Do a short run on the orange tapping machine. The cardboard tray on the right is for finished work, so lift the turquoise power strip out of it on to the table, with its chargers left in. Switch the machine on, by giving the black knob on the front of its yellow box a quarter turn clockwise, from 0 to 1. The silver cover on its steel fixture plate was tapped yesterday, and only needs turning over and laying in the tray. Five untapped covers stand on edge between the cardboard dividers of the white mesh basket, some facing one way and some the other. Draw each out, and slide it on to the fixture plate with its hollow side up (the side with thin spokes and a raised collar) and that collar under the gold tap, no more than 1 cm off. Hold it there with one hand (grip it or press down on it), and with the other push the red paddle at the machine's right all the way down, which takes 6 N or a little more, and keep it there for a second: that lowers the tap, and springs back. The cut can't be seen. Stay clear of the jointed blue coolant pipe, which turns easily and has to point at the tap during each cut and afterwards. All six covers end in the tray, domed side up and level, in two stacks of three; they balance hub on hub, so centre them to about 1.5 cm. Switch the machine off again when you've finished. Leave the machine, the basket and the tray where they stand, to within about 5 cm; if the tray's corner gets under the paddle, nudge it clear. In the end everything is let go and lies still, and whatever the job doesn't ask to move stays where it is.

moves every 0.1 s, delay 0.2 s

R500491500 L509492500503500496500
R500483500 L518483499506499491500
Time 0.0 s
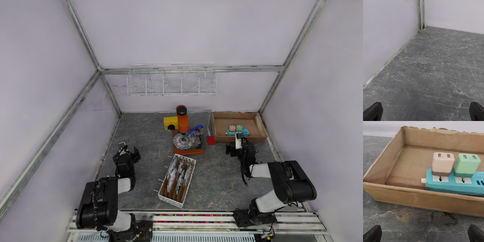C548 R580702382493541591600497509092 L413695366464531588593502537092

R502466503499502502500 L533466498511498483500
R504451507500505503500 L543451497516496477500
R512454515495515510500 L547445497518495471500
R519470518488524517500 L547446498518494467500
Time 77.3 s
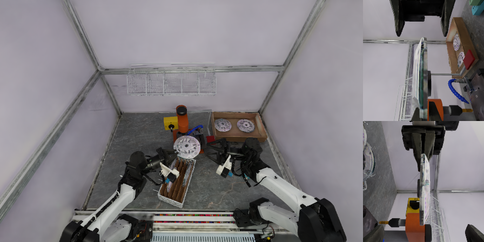C548 R526652340402501517500400500087 L494653339588502547499600498006

L500502500
R488501503 L500502500
R475501504 L500502500
R465502508500500500493
R462498513502502501493
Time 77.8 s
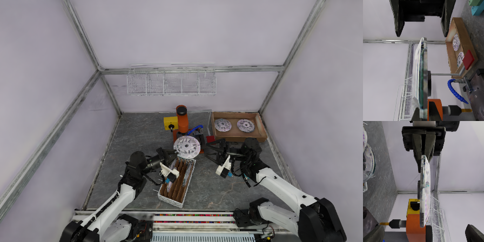C548 R523654339401502515499400502087 L494654339588502547499600497006

R476490515504504502460
R489487512505505503460
R498485510506504504460
R500486508505503503460
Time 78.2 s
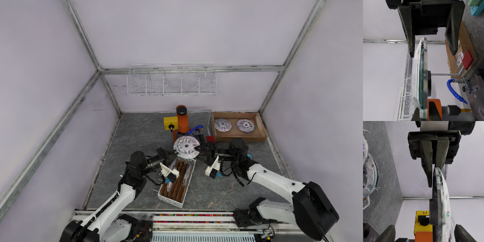C548 R514657340401504514496400505053 L494654339588502547499600497006

R500487507504502503467
R500492505502501502488 L500497500
R500495504502501501494 L500498500
R500496503502501501495
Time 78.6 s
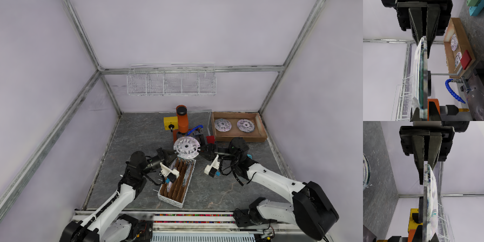C548 R513654341401502516499400503006 L494654339588503547499600496006

R499497503502501500495
R499498503
R500499503
R500500502 L501502499500501500537
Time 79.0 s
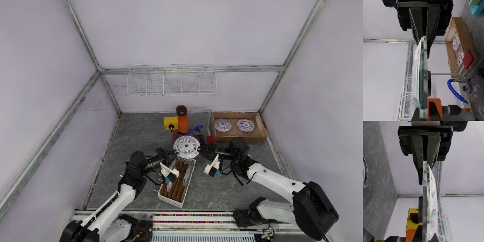C548 R513653342401501516500400502006 L494653340588502547499600498006

L501502499499501500537
L501503499499501500525
R501495498 L501505500
R500494497501498502495 L500506500
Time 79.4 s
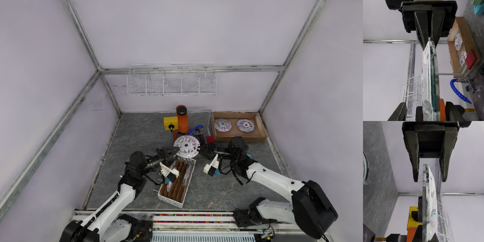C548 R513655343402502518498400502006 L494652339588500547500600499041

R500494496501498502495 L500506500
R511494497501498502495 L489506495
R523494499501498502495 L479506489
R544495503501501502495 L474508485492498502500
R557499504500502501495 L474514482485496504500
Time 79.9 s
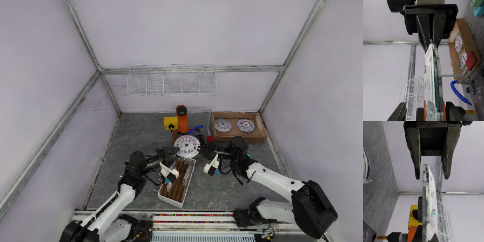C548 R516654344402502519498400501006 L492651338589499546501600501041

R560510515498513498495 L483522484477494505500
R557518526495524496495 L488528489470491506500
R553526538492534494495 L492530494464487507500
R553531549491542494495 L493529496461483507500
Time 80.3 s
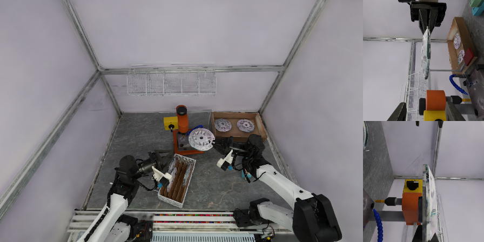C548 R534651351405500532499400497006 L486649333587503549499600494041

R555533556490547494495 L492531493457478507500
R558535559490550494495 L489535493453474507500
R558533557490550495495 L486537492449467507500
R558532556491550496495 L483539491446461507500
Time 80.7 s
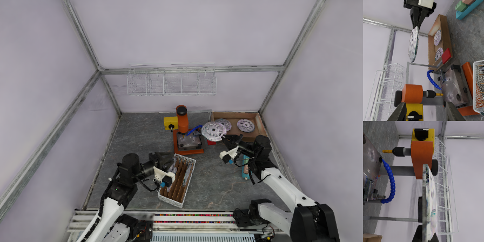C548 R549656364425506566495400503006 L487652330581524554498593463041

R557529552492549497495 L481541490444454506495
R555521549495548498495 L477542489443449506495
R553510548498547499495 L473541488444443506500
R553499548503548500495 L471538486446440506500
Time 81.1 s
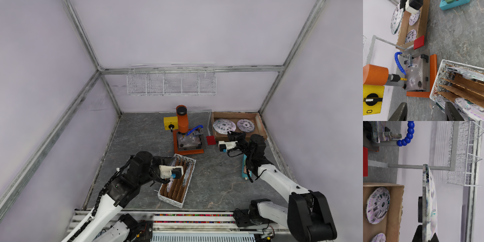C548 R564669380463521591493402519006 L489656326564554555511565425038

R552495547505549500495 L471536483449437507500
R552497545505550501495 L471534480451436508500
R552500542505551502495 L472535477453436509500
R552502539505552502495 L472536474455436511500
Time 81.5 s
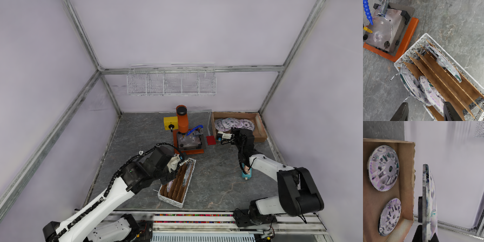C548 R577677394505529596498404529006 L488663323536583544552521417037

R549505532505549502495 L474542476461451513500
R545509526503546502495 L477546479467465514500
R541512518501541502495 L480535482477480511500
R537514514500538502495 L482521486486489509500
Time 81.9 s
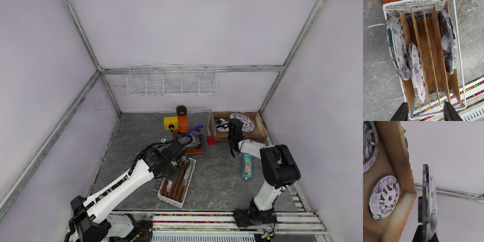C548 R589680410546528584511404526006 L486673320512597520588499453037

R535519510499535502495 L483512486491495507500
R534525508498533501495 L483510487492497508500
R534536503497527500495 L483510488493499508500
R532545498496522499495 L482510488493499508500
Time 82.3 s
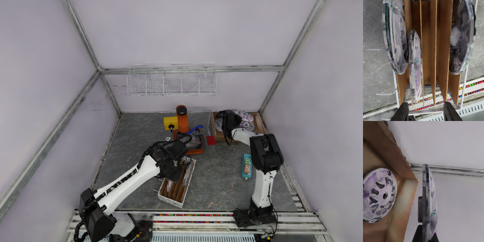C548 R597683421571529564523404518006 L485677319508599510593496465037

R527549494496515498495 L484509490494500507500
R523547495497511497495 L488506493496500505500
R516529495500507497495 L494503496498501503500
R511511496502506497495 L497501499
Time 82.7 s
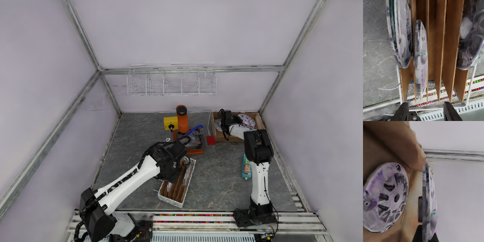C548 R604696423579533552527405519006 L482679317504600506594498466037

R508499495503505497495
R506498494502505497495
R507499493501505497495
R507500492500505497495
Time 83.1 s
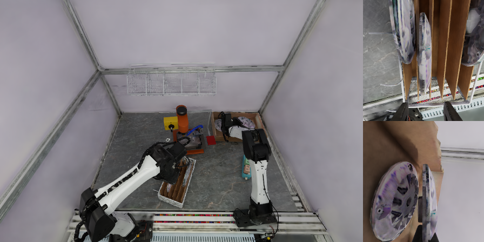C548 R606702423580533551527405518006 L481680316502600505594499466037

R506501493500505498495
R505502494500504498495
R503503495
R502504496
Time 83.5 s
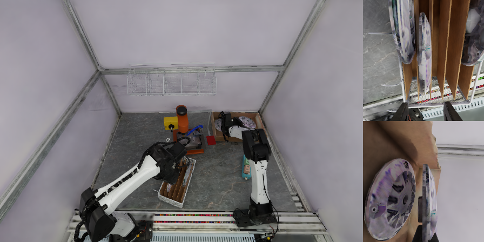C548 R607701423582530549526405516006 L481680316502600505594499465037

R501505497
R500505498
R500504499
R500504500
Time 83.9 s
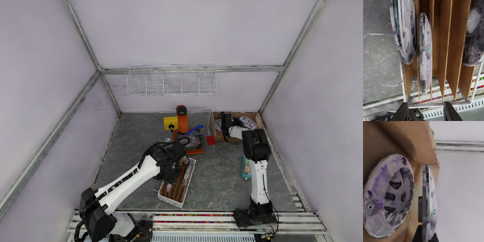C548 R607700422583529548525404515006 L481680316502600505594500465037

R500503500
R500503500
hold
hold
hold
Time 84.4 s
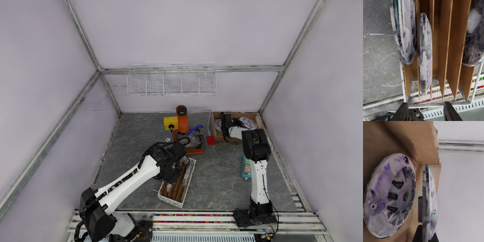C548 R608701422583530547525404516006 L481680316502600505594500465037

R501504503500498500495 L501511502500499500492
R503508505500497500495 L501521504500498500492
R504512507500495500495 L500530505500497500492
R504512510500494501495 L502532508501497500500
R502511512500493501495 L504521508502498499500
R501508515501492501495 L505510507502498498500
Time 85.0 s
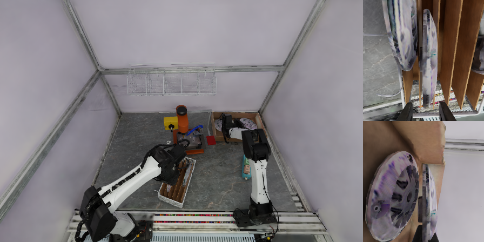C548 R609704421583530547524405517006 L480686316500600503594501466027

R498504513502493501495 L504501505502498497500
R496501510502494501495 L502500503
R495501508501495501495
R495501507500495501495
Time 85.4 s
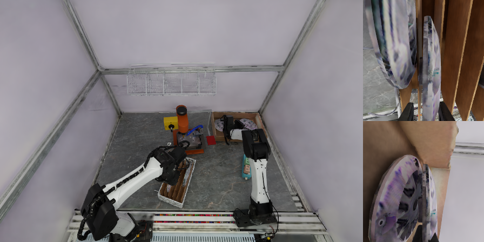C548 R611707423582529550524404517006 L481690318501600505594501467026

R495501507500496501495
R495501506500496501495
R496501505500497501495
R496501504500497501495 L500499499
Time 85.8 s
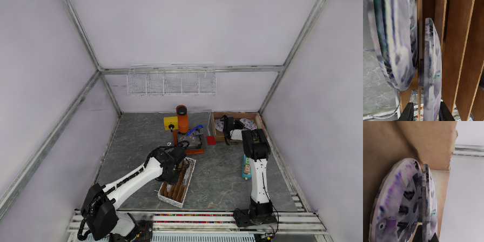C548 R611707424581529551523404517006 L481691318501600505595500468026

R497501503 L500498499
R498501502 L501498499
L501498499
L501498500
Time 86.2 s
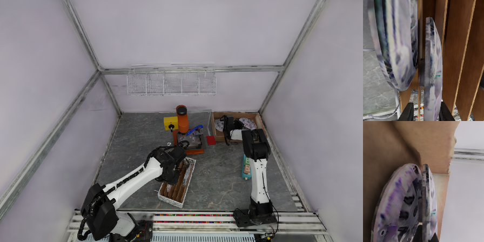C548 R610707425579530553524404518006 L481691318501600505595500468026

hold
hold
R499499499498500503514 L500499500501501500474
R499497498496500505513 L500499500501500500474
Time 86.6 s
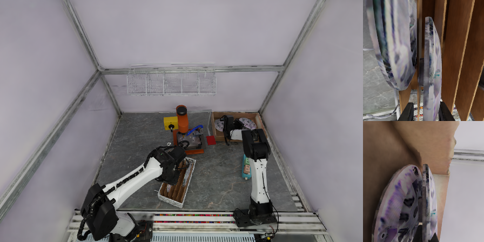C548 R610707425579530554524404518006 L481691318502600504595500468026

R498495498495500508528 L500500500500500500491
R498489498495501509518 L500500500500500501495
R499484498496502509528 L500485501503501500495
R500480496496502509519 L500470503505500499495
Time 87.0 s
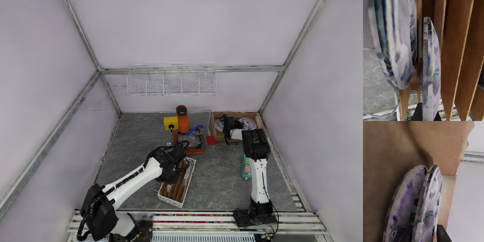C548 R609710425577535553527407523030 L481691318502600505595500468006

R493481493495501510510 L500452504510500497495
R485486489493501512500 L500439504515500496495
R480485487493501512500 L498432500521500495495
R477482486493501512500 L496431498524500494495
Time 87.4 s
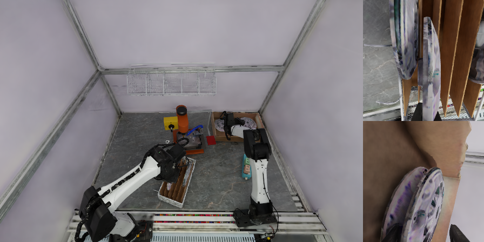C548 R609708425575544550535410526053 L481683319504599509595499469006

R477467486494501510500 L492435503529509496495
R481453487495501509500 L489439510533517498495
R486431487499502509500 L486457520536531504495
R489416485502503510500 L487471528538543509495
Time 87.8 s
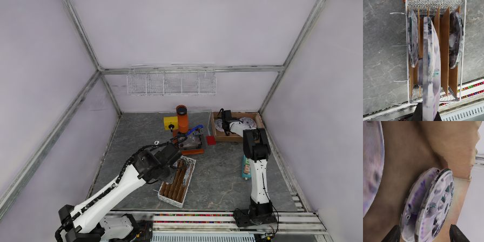C548 R602706424569556546544417534053 L480661317515593534592500461006

R486425478511505519493 L490485534540550514495
R482442471520506528493 L494488539541553517495
R479466463524509539488 L502484540544556518495
R477481464527511546492 L506479540547557517495
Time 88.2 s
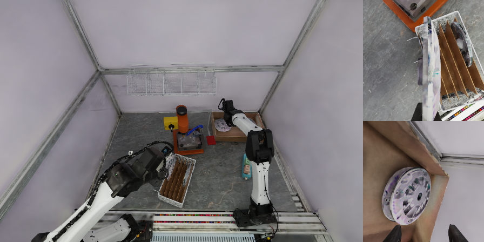C548 R598686421561561551557422524047 L470659321523582552569524432006

R473485470528516555487 L508475539550556516495
R470483472528519561491 L509472538552555515495
R470479473522524566486 L509471539554552514495
R470478470517526569490 L509470538555551513495
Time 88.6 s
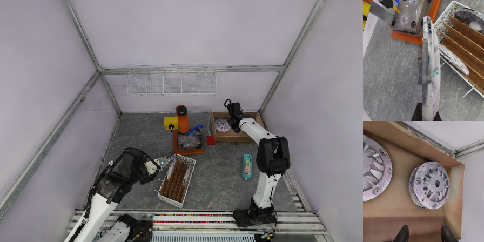C548 R591684409537571559588453501031 L464663329537570561527555421006

R466479468507528569485 L507472539556548511495
R462486461497529569490 L504473539557546510495
R453490457484531563489 L502480540552540506495
R447496451473532558494 L499485539548535502495
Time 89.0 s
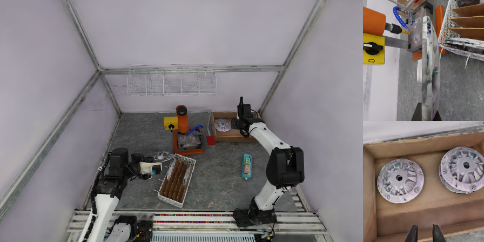C548 R585680403510576564597508476015 L460665338552554566498578438006

R439499451466529541492 L497489537541529498495
R433502454463524526500 L494492536535525495495
R434512459463516511500 L492494534531521494495
R444521459463512500500 L491496532527519493495
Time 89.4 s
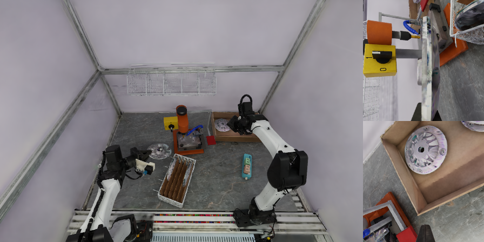C548 R570677394485585551572545447000 L456672351569535564487592464006

R461528462466510492500 L490498528525518493495
R473530466470508488500 L489499526523517493495
R491533471475507487500 L489497526521516494495
R504533475479506487500 L489494526521515494495
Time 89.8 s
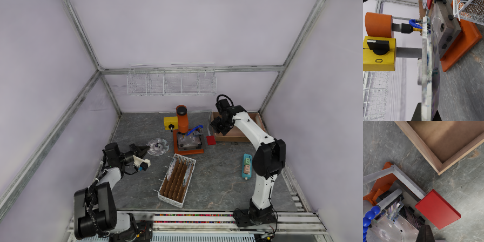C548 R547683388483595525566530431000 L451680361578520559492597478006

R511521479485504490500 L494493525519515495495
R512507484491503492500 L498496523517515496495
R510497487495502495500 L513498524514517497495
R509494489496502496500 L527500526512519498495
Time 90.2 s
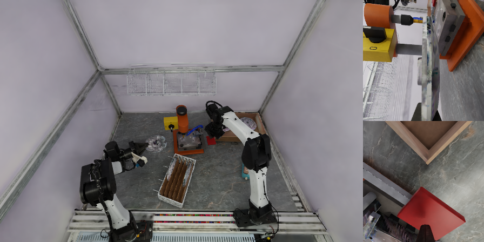C548 R544693385491599509566513426000 L447685371584507554499599488006

R508495489496502496500 L543502526510520499495
R508495489496501496500 L552504524507521500495
R507496489496501497500 L545504516505516500495
R506497491497501498500 L534505510503510500495
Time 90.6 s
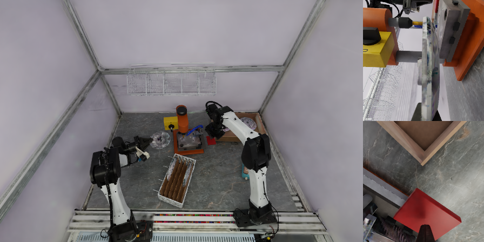C548 R545693385493599509565511425000 L455688380592501540501600497006

R503497494 L524508505501506500495
R501497497 L519510505501503500495
R500497499 L511507506
R500497500 L508506505
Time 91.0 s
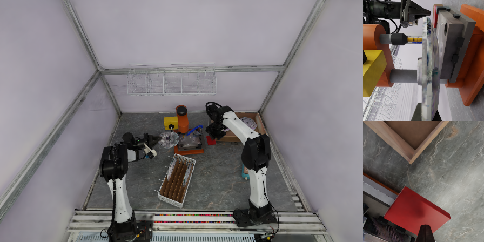C548 R546693382496600505564507424000 L466689383596500528501600499006

R500497501 L504503505
R500497501 L502503505
R499497501 L502503505
R499498501 L502503505
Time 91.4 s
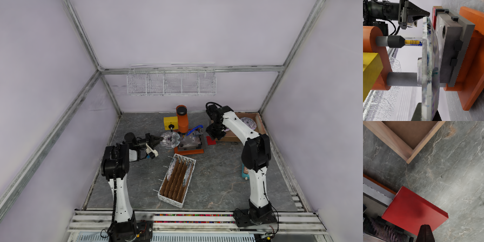C548 R546693382496600505564506424000 L468690383596500528501600498006

R499498501 L502502504
R500498501 L502500502
R499498501 L501499500
L501498500
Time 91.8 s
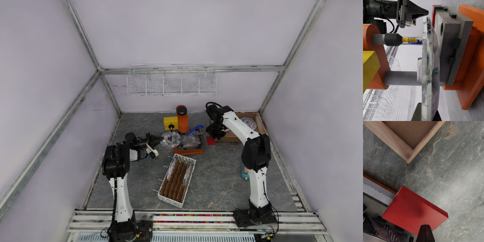C548 R546693382496600505564506424000 L468691384596500528501600498006

hold
hold
hold
hold
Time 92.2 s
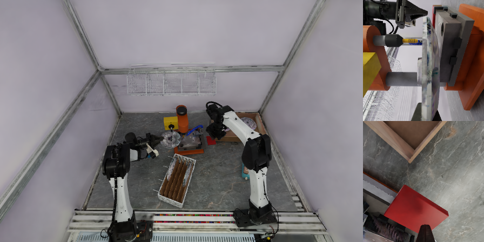C548 R546692382496600506564507424000 L468691384596500528500600500006

hold
L512500501500503500495
L524501503500506501495
L532502503499507501495
L534505503497507501495
L529508502496506501495
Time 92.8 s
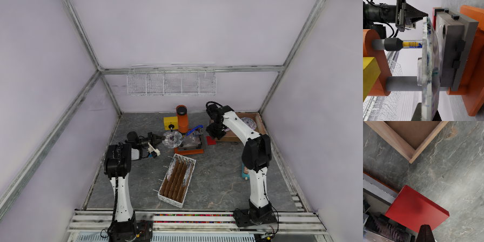C548 R546692382496600506564507424000 L473690385597499524500600503006

L525511503496505501495
L523511503496504501495
L523511503496504500495
L517511502496503500495
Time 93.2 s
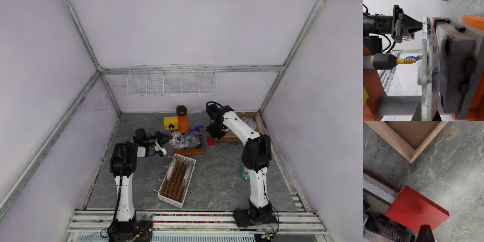C548 R546692382496600506564507424000 L483691385599500516499600503006

L512511501496501500495
L504507501497500500495
L500503501
hold
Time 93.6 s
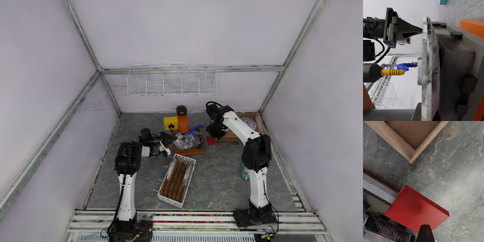C548 R546692382496600506564507424000 L489694386599501513499600502006

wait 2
R500512499
R500522499
R500531499
R499530503
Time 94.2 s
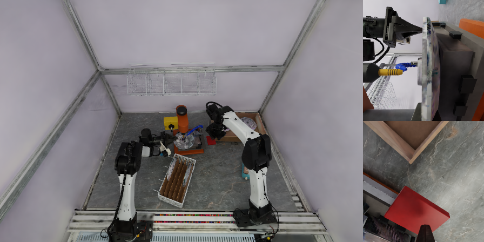C548 R546694382496600505564507424000 L490694386599501514499600501006

R498536504
R498546503
R499550501496500499500
R499551501496500498500
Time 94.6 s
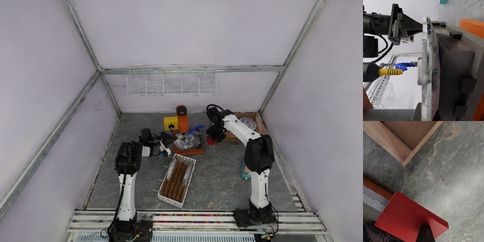C548 R547697381494599509564510424000 L490694386599501514499600501006

R499549501495500498500
R498549501495499498500
R499550501495500498500
R499553501495500498500
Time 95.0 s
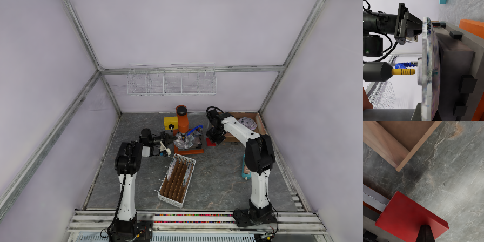C548 R547701381494599509564511424000 L490694386599501514499600500006

R499555501495500498500
R499557501495500498500
R499561501494500498500
R499565501494500498500
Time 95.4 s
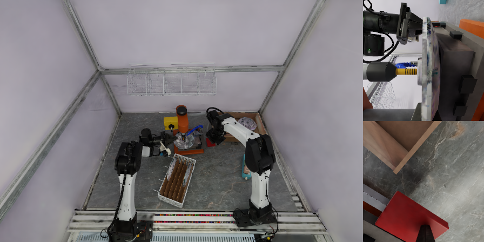C548 R547702381494599510564512424000 L490694386599501514499600500006

R499565501493500497500
R499565501493500497500
R499565501493500497500
R499565501493500497500
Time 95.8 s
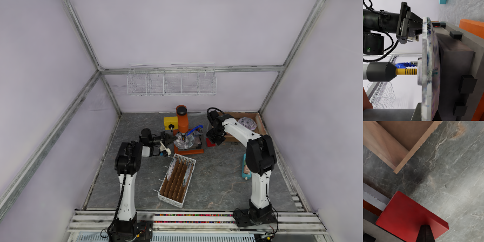C548 R547702381493599512564513424000 L490694386599501514499600500006

R499564501493500497500
R499564502493500497500
R499564501493500497500
R499565501492500497500
R499565501493500497500
R499565501492500497500
R499565501492500497500
R499564501493500497500
R499548501493500497500
R499533501492500497500
R499518501492500497500
R499503501493500497500
R499493501494499498500
R499488501494500498500
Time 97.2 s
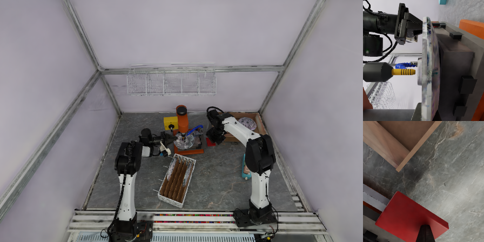C548 R547698381494599510564511424000 L490694386599501513499600500006

R500497499494500497500
R501498495495500498500
R502502494496500498500
R502505496496500498500
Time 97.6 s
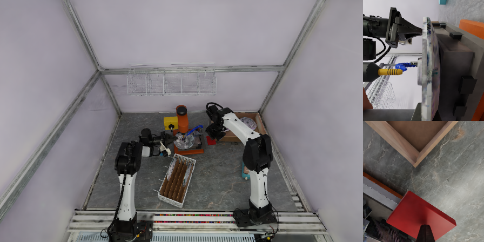C548 R546694383494599509564511424000 L490694386599501513499600500006

R501505497497500499500
R501504498
R500504500
R500504500
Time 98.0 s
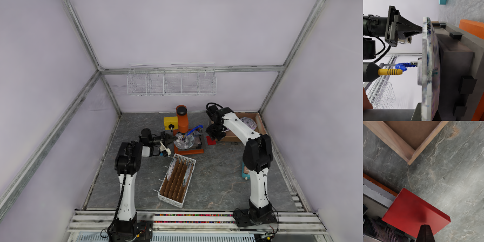C548 R546694382495600507564508424000 L490694386599501513499600500006

R499504501
hold
hold
hold
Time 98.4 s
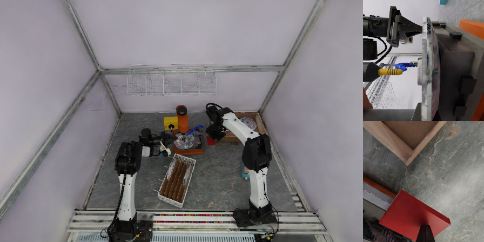C548 R546695382496600505564507424000 L490694386599501513499600500006

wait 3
R500491500501500501500 L491496499499498500495
R500484500502499501500 L481492498499496500495
R501476495508496505500 L466491496499493500495
R502471490512494509500 L452490495499490499495
